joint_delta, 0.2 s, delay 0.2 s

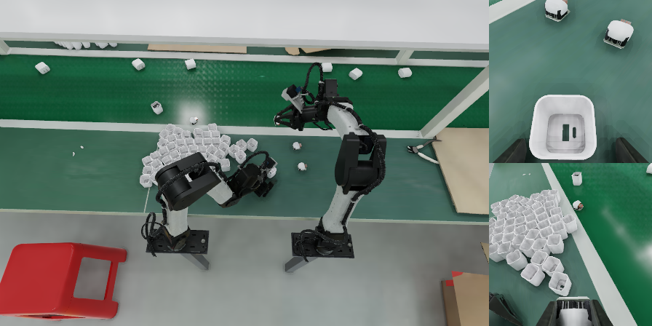R joints 1 108 83 -40 -61 -51, 412 -95 174, 18 88 -44, 94 -29 -18, 26. L joints -53 105 28 43 -5 -3, 253 -64 13, 57 -61 -55, -74 -68 0, 70. Camera -177 23 940, 46 0 -89, 2 -100 1

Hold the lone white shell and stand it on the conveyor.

R500479501525461518490 L511504513514512509499
